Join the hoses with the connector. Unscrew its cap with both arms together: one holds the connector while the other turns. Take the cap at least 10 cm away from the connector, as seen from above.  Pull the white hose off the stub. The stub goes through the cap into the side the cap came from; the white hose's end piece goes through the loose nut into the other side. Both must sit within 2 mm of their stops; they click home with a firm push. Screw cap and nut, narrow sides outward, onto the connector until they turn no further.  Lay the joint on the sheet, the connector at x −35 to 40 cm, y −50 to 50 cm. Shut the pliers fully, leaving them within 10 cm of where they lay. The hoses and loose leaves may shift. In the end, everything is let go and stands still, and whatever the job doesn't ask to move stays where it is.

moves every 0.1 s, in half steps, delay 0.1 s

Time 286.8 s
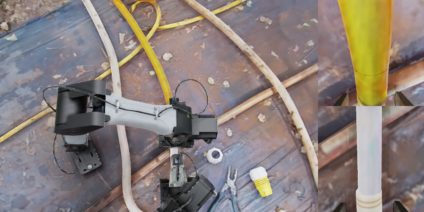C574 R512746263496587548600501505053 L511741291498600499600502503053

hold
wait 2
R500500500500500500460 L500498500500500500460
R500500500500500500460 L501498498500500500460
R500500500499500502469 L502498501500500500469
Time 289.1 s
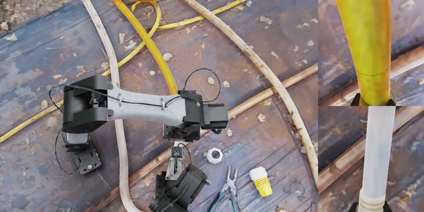C574 R510738266501588547600501495026 L514733294492600495600508495025

R509538432468528501490 L534454610552514486490
R509544424466530502490 L533452619558512485490
R508548422464530500490 L532452623559512486490
R507542431469524499490 L524454621558508488490
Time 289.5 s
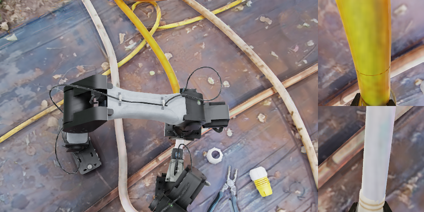C574 R510740262502592540599503489026 L517732297496600500600504493025

R511518464483514496490 L502466592547504497490
R512512474487510494490 L493472574539502499490
R509508487499504494490 L496484554529498500490
R505504496509500494490 L498494539519494500490
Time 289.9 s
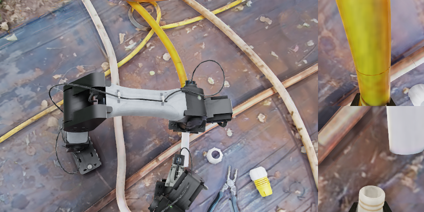C574 R510743258503594534599503483026 L520731302500600507600501490025

R501502506519496493490 L500508522509492501490
R498494513523492494490 L500520507501490503490
R497492515522492495490 L499526497495488504490
R497494515517492496490 L497528493493490503490
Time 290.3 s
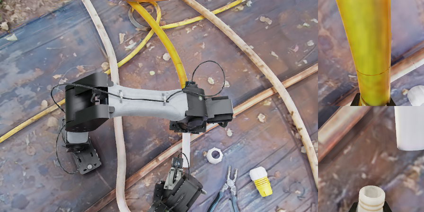C574 R509745258505591540599501485026 L520732302499600506600501493025

R497498515514494497490 L496528488491492503490
R498500513513496499490 L493528486489494502490
R500498512510496499490 L489528483490494505490
R500498512510496499490 L486522484490496505490
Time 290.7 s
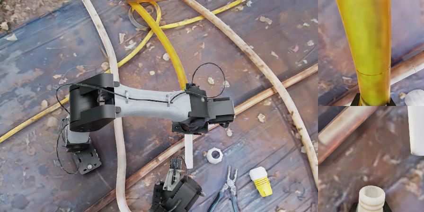C574 R509745259505590544599501486026 L522735301500600504600500496025

R500498512507498500490 L486524484490496505490
R499498509507498500490 L485526486491498503490
R500498507507498500490 L485530486491498506490
R500498507506498502490 L484530487491498506490
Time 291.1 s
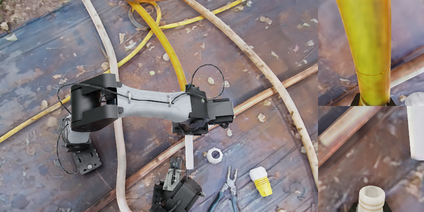C574 R509745259505589545599500487026 L522737301500600503600500497025

R500498507506498502490 L484524487491498506490
R500498507 L484518487492498505490
R500498507 L483514489492498505490
R500498507 L483514489492498505490
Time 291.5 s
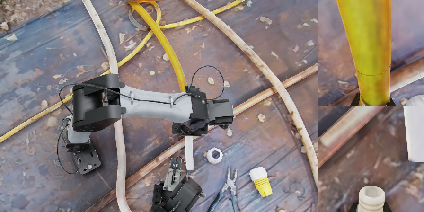C574 R509745259505589546599501488026 L522739300500600503600500497025

R500498507 L483512489492500505490
R500498507 L483512489492498505490
R500498507 L488508490495500504490
R500498507 L493504493
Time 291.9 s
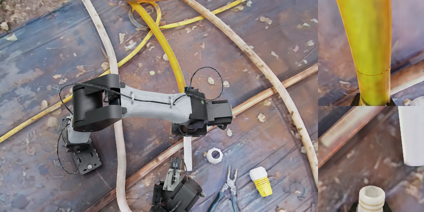C574 R509745260505589546599501488026 L521740300499600501600501497025

R500498507 L496502495
R499498504 L498502496
R499498504
R498498506
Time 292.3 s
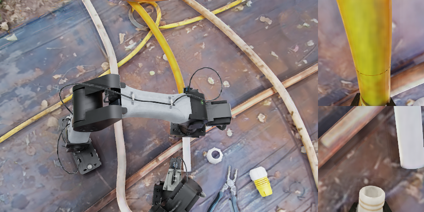C574 R509745260505589546599501488026 L520741299498600500600502497025

R500498507
R499498504
R499498504504500501540 L501498498498500499537
R499498504504500501540 L501498498498500499537
R499500504502500501532 L502498501500500500526
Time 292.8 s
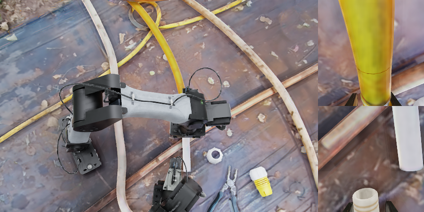C574 R509745260505588547599501488050 L520741298498600498600502498047

R501498503502500501505 L503496509506502499500
R501496503 L504496512507504500500
R502496504 L504496512507504500500
R502496504 L504496512508504498500
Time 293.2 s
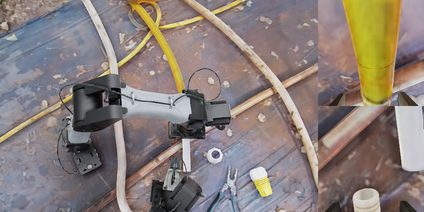C574 R509746260504588547599501488067 L520741297498600496600502499060

R503496502 L505496510506502499500
R501476491 L505474508
R499456480 L504452505
R513422480502496497500 L509424504501504496500
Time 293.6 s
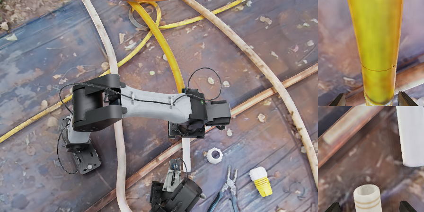C574 R508745258503589545599503487067 L519740298495600498600505499060

R530396491506492494500 L513404502498508492500
R555394512508484491500 L517410499496514488500
R564404523508478491500 L518424498493518486500
R562424526504476493500 L512444493489520488500
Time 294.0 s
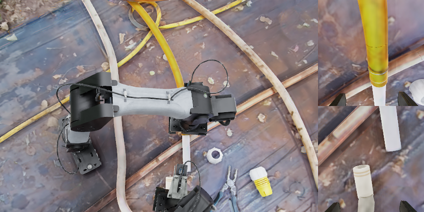C574 R512732254501590544599505487067 L519729299494600498600506495060

R565438525502474497500 L507462490485524490500
R572446525504474498500 L507470485483528489500
R580448528505472496500 L508472484482532488500
R557460523505476496500 L508472484483524489500
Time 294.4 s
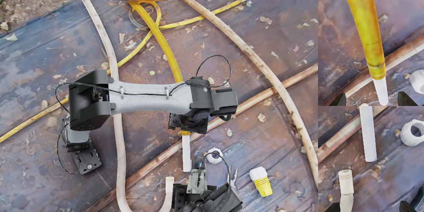C574 R523724257496590543600507496067 L519727299494600494599505484060

R559466519508476495500 L510474485483526486500
R567470515507478497500 L508474484483526486500
R583468516508476498500 L508476484480530487500
R561474513507480497500 L508476484484524487500
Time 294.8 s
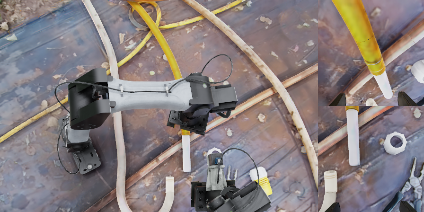C574 R534720259491589544600508505067 L519726299495599488596501472060

R563478510509480497500 L508476484483526486500
R569482504510480499500 L508476484483528486500
R587484502513478499500 L508476484481530485500
R562488504511482498500 L508476484483524486500
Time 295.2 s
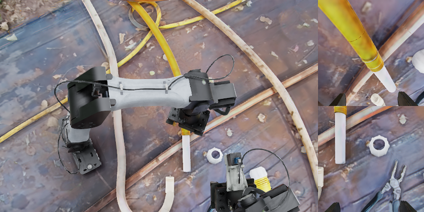C574 R546717258486588545599510512067 L519726298496598482592497460060

R561492501512480496500 L510476485484524485500
R567492496514480497500 L510476485482526484500
R586500489516482498500 L510476485480528482500
R562502493512484496500 L510476485484524485500
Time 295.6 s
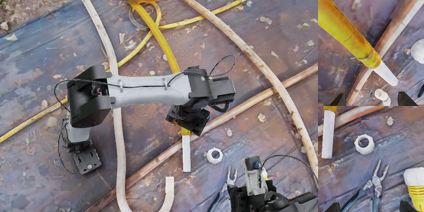C574 R557717257481586548598511519067 L519725298497597477586491450060

R557504489513484494500 L509476482484524485500
R561504483515484495500 L511476483482526484500
R576512475519484496500 L511474483480528480500
R557514482515486495500 L511476486483522482500
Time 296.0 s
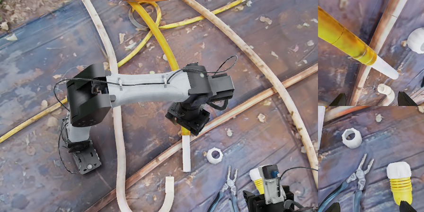C574 R567719253479583552596510524067 L519724297498596471579484441060

R549518484516486494500 L511478483483524482500
R546514484516486494500 L511478483483524482500
R546518484518486495500 L510478485483524482500
R542520480515490495500 L510478485485520483500
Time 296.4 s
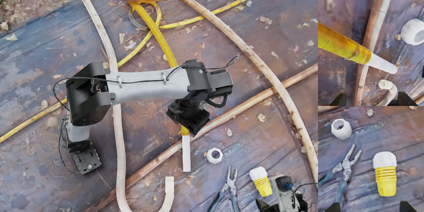C574 R576723249477579556595507529067 L520723297500594466571476434060

R528514490512492496500 L510480485485516486500
R522512500509492497500 L510480485485516486500
R516514505509492497500 L510480488485514486500
R513518506508494498500 L512480489486514484500
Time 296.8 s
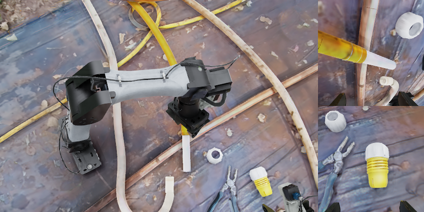C574 R580726246476577560594504533067 L520723296501592462564470430060

R511520502506496499500 L510480488487514487500
R513518502506498499500 L511480486487512487500
R515516503507498497500 L511482486487512487500
R515518503507498497500 L510484488487512487500
